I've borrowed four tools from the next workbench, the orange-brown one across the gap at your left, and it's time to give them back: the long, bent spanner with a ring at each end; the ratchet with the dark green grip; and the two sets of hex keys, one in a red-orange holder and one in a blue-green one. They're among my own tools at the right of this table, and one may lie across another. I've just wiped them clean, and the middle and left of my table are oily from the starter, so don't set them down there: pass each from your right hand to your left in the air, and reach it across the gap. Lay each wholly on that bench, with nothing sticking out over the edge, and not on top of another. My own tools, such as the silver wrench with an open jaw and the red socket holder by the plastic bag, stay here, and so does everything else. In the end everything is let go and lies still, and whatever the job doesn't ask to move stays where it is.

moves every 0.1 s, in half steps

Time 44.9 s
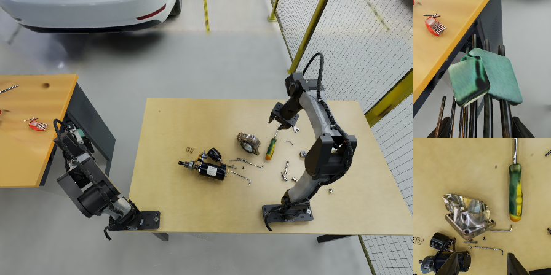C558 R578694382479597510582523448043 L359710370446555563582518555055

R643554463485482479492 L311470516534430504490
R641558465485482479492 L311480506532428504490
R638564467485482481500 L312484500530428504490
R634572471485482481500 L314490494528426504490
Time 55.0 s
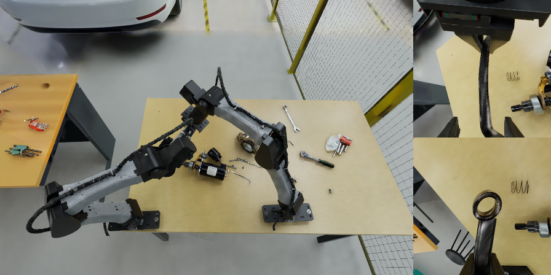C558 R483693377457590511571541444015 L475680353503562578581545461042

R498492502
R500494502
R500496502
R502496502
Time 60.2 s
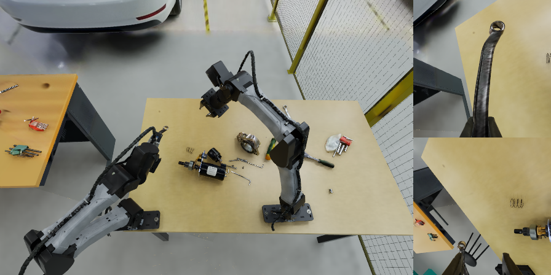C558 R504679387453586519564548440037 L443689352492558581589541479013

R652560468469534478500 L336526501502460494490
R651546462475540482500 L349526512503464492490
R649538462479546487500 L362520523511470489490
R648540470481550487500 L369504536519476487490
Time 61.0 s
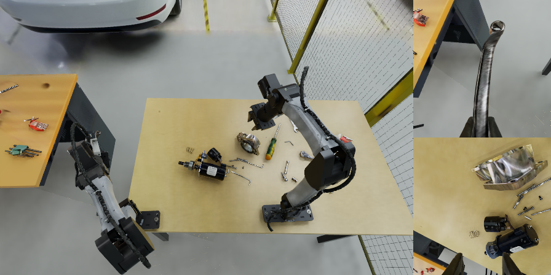C558 R552687376471594520534529411037 L386702351456565562589528535013

R651552458477552484500 L337484534534462500490
R651554454475552484500 L330474529534458502490
R651556452473550484505 L318458526538454508490
R650558450471548486505 L312456524537450510490
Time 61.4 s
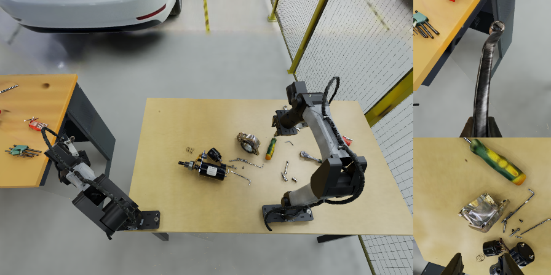C558 R576691372481596521508523403040 L361709350446566551579519558013

R648560447471546486505 L311468512534448508490
R646562445471544486500 L311478502530446506490
R644564445471542488500 L310484492528442506490
R642564447471542488500 L313488486526440504490
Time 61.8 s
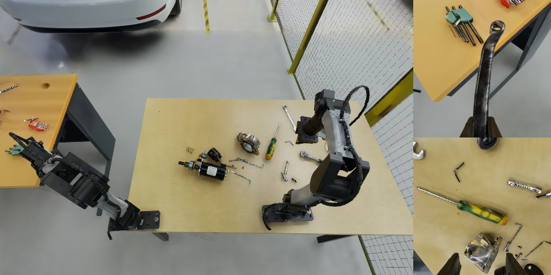C558 R601697366491598518482516403043 L333712349435565539560511579013

R641572453471540490500 L315494482524440504490
R639584457468540492500 L315500478522440501490
R635590463470534494500 L319510474520446501490
R630590466472530494500 L328520471516454499490
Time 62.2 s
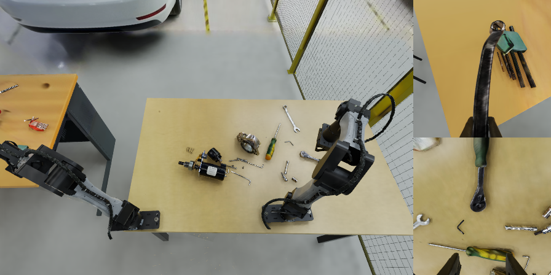C558 R623705362498599510460509409043 L303715346427564525536504593013

R614582471478518497500 L351534476512468499490
R602570477484512497500 L375544482508478499490
R579552485488504497500 L416544495504488500490
R561542488490500497500 L444540504504494500490
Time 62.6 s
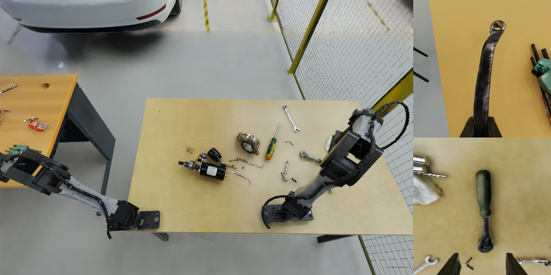C558 R639713359501600507453506412043 L283724342426565518525501597014

R535534490490498499500 L471520510
R515530487488498501500 L479500509504498504490
R505528486488500503500 L486486507506498506490
R503526486488502505500 L486482507505498508490
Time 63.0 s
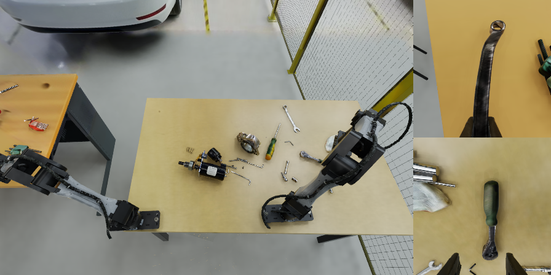C558 R642714360503600507455508411043 L282727343427566518525501597014

R501526486488502505500 L486484507505498508490
R501526484488502505500 L488484507506498506490
R499524484488502505500 L488484507505498508490
R499514488492502503500 L488486507504498506490
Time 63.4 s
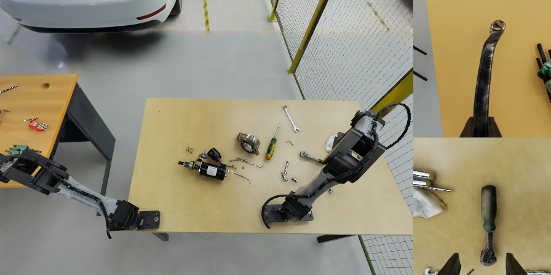C558 R642717359501600504455504411043 L281726343426565518524500597014

R497506490494502502500 L492492505
R495502492 L496496504
R494502494
R494502496 L502506502
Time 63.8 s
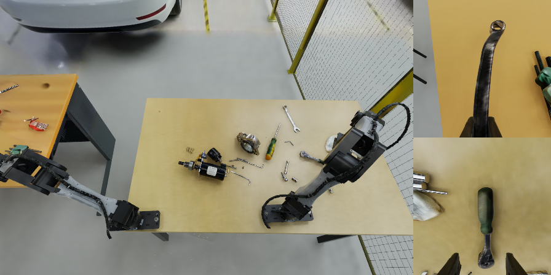C558 R642717358501600502455502411043 L280725343425563519524499597014

R496502498 L502506500
R496502498 L502504500
L500502500
hold
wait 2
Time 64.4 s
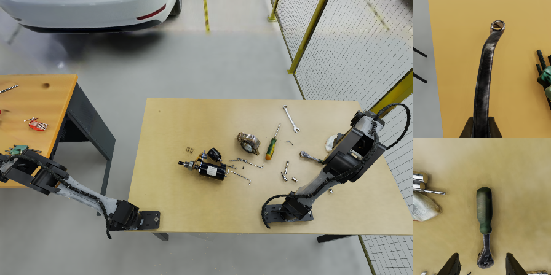C558 R642717358501600502454502411043 L280725343425564518523500597014

hold
hold
hold
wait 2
R498518500502498500500 L502514498
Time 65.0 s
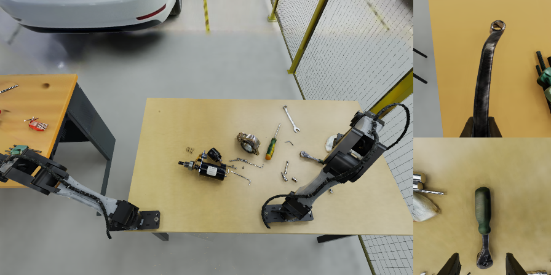C558 R642718358501600501454501411043 L280725343425563518523500597014

R498540498502496500500 L502528498
R500564500 L502538500
R505576508504494496500 L502542500
R513572515506494496500 L504538500
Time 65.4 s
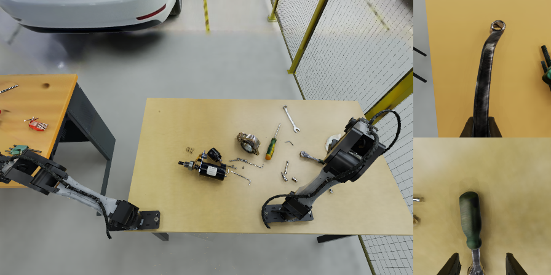C558 R639727355498600499454498411043 L280729343425564518523500597014

R515564517506494496500 L504532498
R517544519506494494500 L506528498
R515532517506494494500 L506528496
R513524515506496494500 L508528497
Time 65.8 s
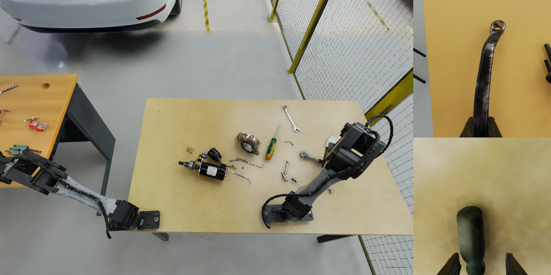C558 R640734356499600500455500411043 L279732343425563518523500597014

R509522513504496496500 L510526497
R509516511 L510522497
R507512509 L510520497
R508508507 L510518497
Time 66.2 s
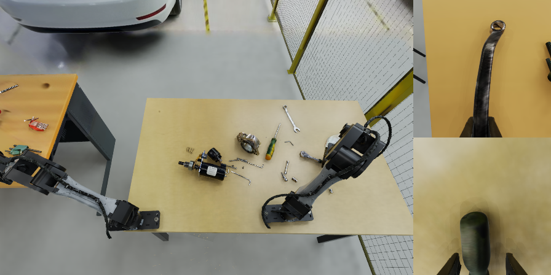C558 R641735357500600501455501411043 L279732343424563518523500597014

R506506506 L510518499
R504506504 L510520497
R504506504 L508516497
R504506504 L506510498
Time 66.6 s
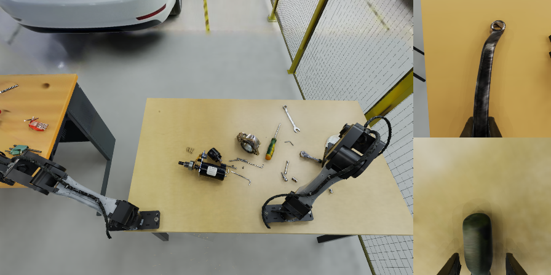C558 R641736357501600501455502410043 L280735343425564518523500597014

R502504502
hold
hold
hold
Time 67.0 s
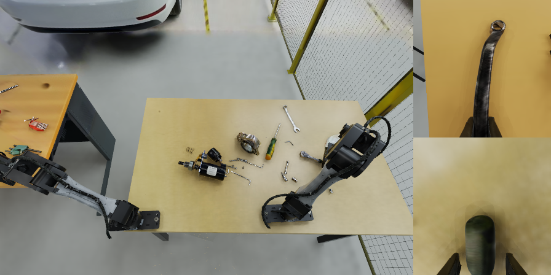C558 R641736357501600502456502410043 L280735343425564518523500597014

hold
R500500500500500500460 L500498500500502500520
R502500498500500500460 L498496500500502500520
R502500498500500500477 L498496502500500500517
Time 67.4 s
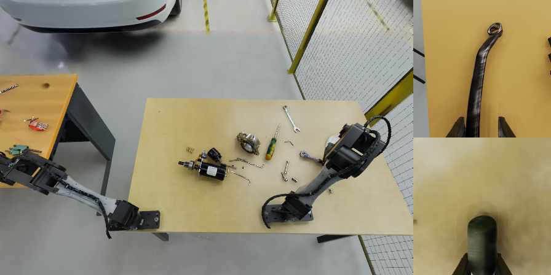C558 R642736357501600502457502410023 L280734343424562518523500597032

R500500498500500502477 L504502502
R500500498500500502477 L506504500
L504504498
R498480498 L512486497
R498460500 L518464495
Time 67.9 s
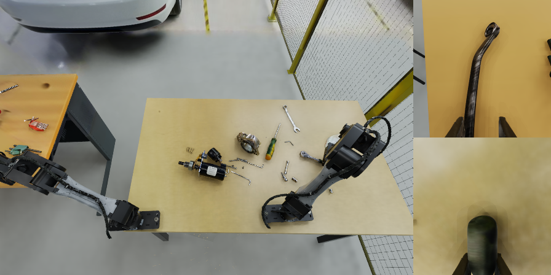C558 R641736357501600502457502410024 L280734343424562518523500597032

R488426499 L547434487498502496500
R484392505 L575400481
R457362513506494496490 L613380485498512504500
R431344518510488497490 L633374495497522508500
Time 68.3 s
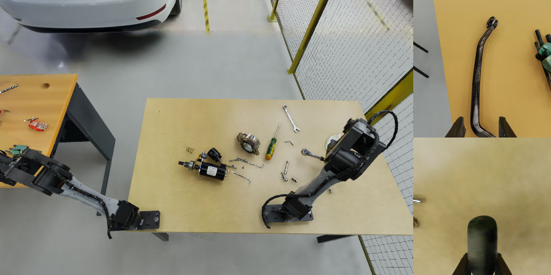C558 R639725357500600500459500409024 L292724339426564518524501597032

R389356519512478503490 L652394512493538512500
R365376515513472509490 L655412528491552513500
R347406514513466513490 L658424538489562515500
R339424514515464515490 L660428542489568515500
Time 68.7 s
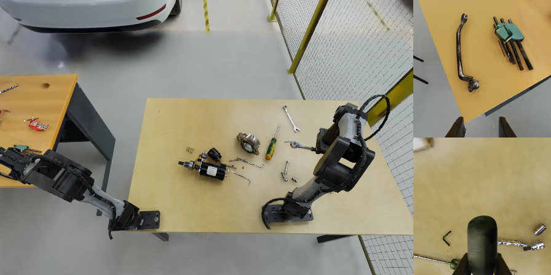C558 R620708361498600505478505403024 L318711341428562532545507589032

R335440515517462515490 L661428545489570517500
R333450511517464517490 L667430545489572515500
R333458511517464519490 L676444543485572511500
R335462515517466519490 L682454540483572509500
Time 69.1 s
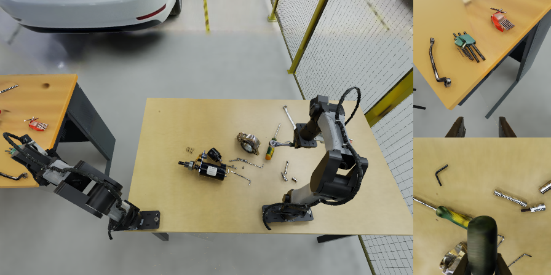C558 R595703363491599510503510401024 L341697347434555552569517570032

R335464517519466519490 L688468532482572507507
R335464517519466519490 L693478527480572505507
R336462523521468519490 L695488519478570503510
R336460529523468520490 L697494515476570500506
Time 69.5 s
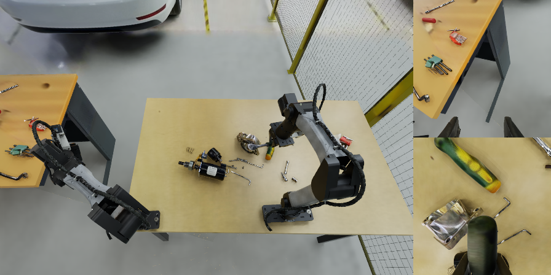C558 R570702364484598509528513405024 L369687353449552569586529541043

R333456537525468522490 L698504507474568500509
R329456543525466524490 L698510501474568500507
R327456545524466526490 L697512493474566500508
R325454543524464526490 L691512486474562502505
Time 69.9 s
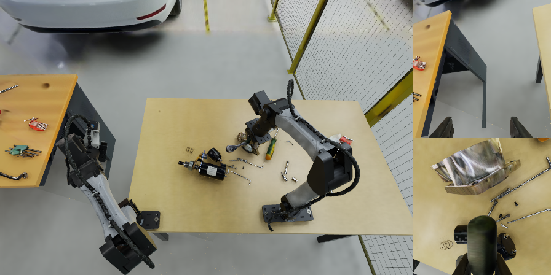C558 R546700367477597510548520415024 L400683357475556579593536504054

R323452541524464528490 L684510478474558506505
R319452538524462528490 L674502475475554510500
R317450536522460529490 L662496470477548513500
R315448534522460529490 L652498470477544513500
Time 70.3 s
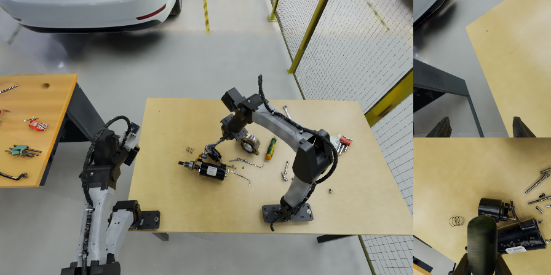C558 R521699371470595510564528428024 L434681356504561579584541464058

R318446530520462529490 L642498471481532513500
R320446526518466527490 L636500479483522513500
R338446522514476525490 L615500483487506511500
R357450515511484521490 L595494490491494507500
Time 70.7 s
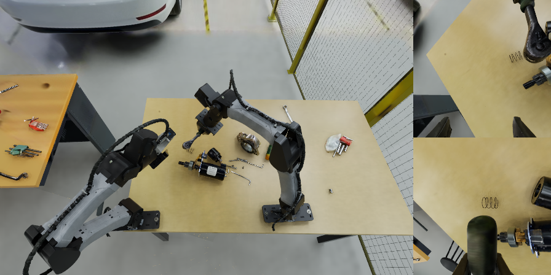C558 R496697377462592511572537441024 L462682352519569570569542440058

R393454505507492516490 L560488496498484504500
R420456501503498514490 L538484498502482500500
R450458497501500512490 L508486499502482500500
R468460496501502512490 L492486497502486500500
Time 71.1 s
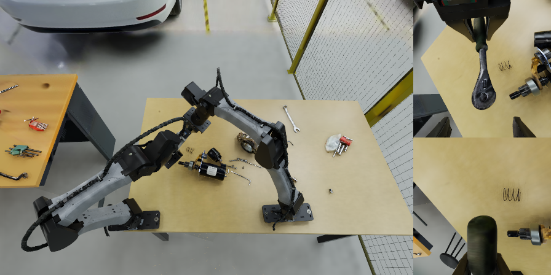C558 R486696378461591510574538444024 L471682352516569570570542442058

R478462495503502512490 L484490499502488500500
R478462495503502514490 L484494495500492502500
R474462496505502514490 L486496493500494502500
R474460496505502514490 L488496493
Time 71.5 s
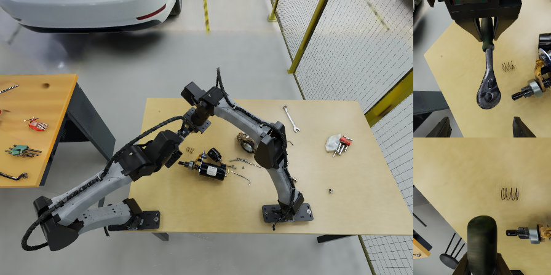C558 R486696377462592509574537443024 L471681352514569571572542445058

R476462498505500514490 L490494493
R478464501505500514490 L492494495
R486468505505500512490 L496494498
R492474503503500508490 L498498498
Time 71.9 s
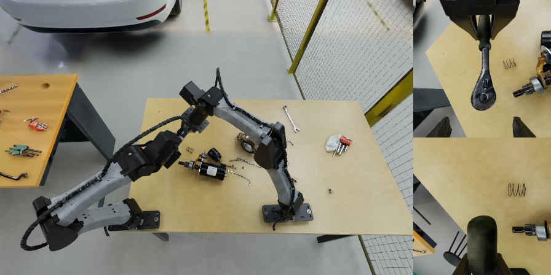C558 R484695377459590511572540443024 L469681352512569571573542446058

R496478502504500506490
R498482500
R500488498
R502492498
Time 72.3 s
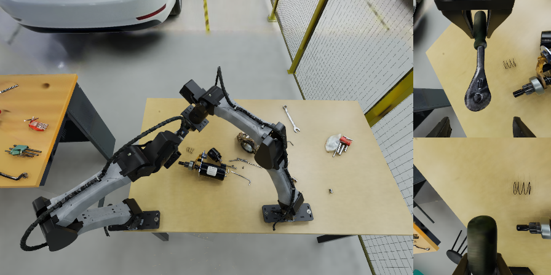C558 R483692378456589512571542444024 L469681352512569571573542446058

R502496498
hold
hold
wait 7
L499514516500502502500
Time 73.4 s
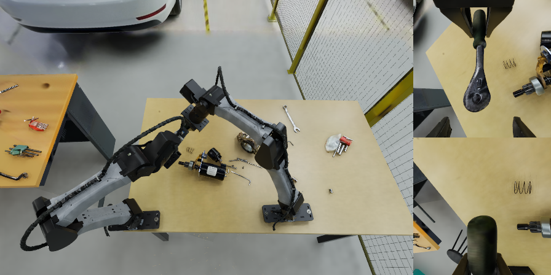C558 R483692377456589512571543444024 L469681352513569571573542446058

L498526534
L501540542
L505550544496506504500
L512546535496508502495
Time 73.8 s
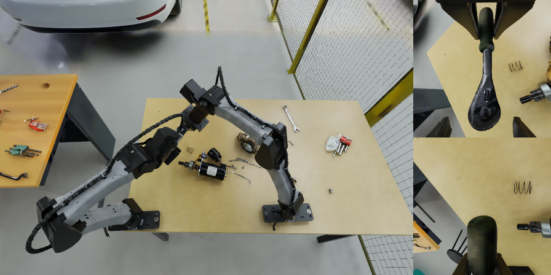C558 R483692377456589512571543444024 L468685357511569572573543447057

L514536531498508500495
L513528521498506500500
L511524517
L505522510
